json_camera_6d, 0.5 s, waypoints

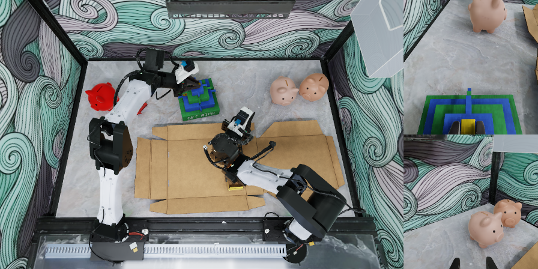R 159 -70 757, 58 -77 28, 82 54 -20, 20. L -22 -193 877, 86 -2 51, 23 91 -35, 12. Camera 893, 0 -35 -94
{"right": {"position": [0.159, -0.070, 0.757], "rotation": [-0.002, -0.349, -0.937, 0.816, 0.541, -0.203], "gripper": 0.020}, "left": {"position": [-0.022, -0.193, 0.877], "rotation": [0.453, -0.418, -0.788, 0.228, 0.908, -0.351], "gripper": 0.012}}

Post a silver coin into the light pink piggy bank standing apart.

{"right": {"position": [0.129, -0.068, 0.783], "rotation": [0.003, -0.489, -0.872, 0.965, 0.229, -0.125], "gripper": 0.020}, "left": {"position": [0.030, -0.210, 0.842], "rotation": [0.443, -0.484, -0.754, 0.318, 0.872, -0.372], "gripper": 0.000}}
